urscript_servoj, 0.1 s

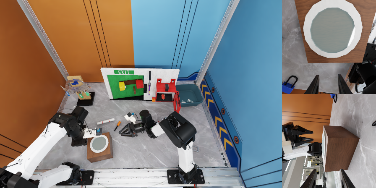R joints 37 112 43 46 -64 63, 221 58 97, -23 96 -18, 14 -15 -98, 40. L joints -18 65 57 -80 2 61, 158 251 144, 1 -3 -100, -98 -19 -1, 33. Camera -123 -69 888, 64 0 -77, -1 -100 -1
servoj([0.6489, 1.9603, 0.7462, 0.8107, -1.1138, 1.0972]) # right
rq_move(148) # right
servoj([-0.3077, 1.1312, 0.9867, -1.3956, 0.0321, 1.0680]) # left
rq_move(166) # left

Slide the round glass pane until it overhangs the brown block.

servoj([0.7018, 2.1125, 0.7947, 1.1739, -1.2317, 1.3900]) # right
servoj([-0.3100, 1.1232, 0.9844, -1.4003, 0.0314, 1.0628]) # left
rq_move(164) # left
